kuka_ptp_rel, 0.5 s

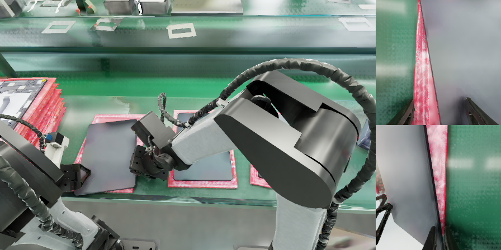R joints 54 105 49 2 -15 60, 212 171 19, 13 62 -78, 1 -78 -62, 12. L joints 61 83 30 -25 35 53, 194 342 20, 59 -13 -80, 2 -98 18, 66. Camera -79 -8 573, 64 7 -76, 6 -100 -3

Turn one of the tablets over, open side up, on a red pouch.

R: PTP_REL {A1 0.53, A2 0.58, A3 0.32, A4 0.36, A5 0.39, A6 0.51}
R: GRIP(11.2)
L: GRIP(65.2)
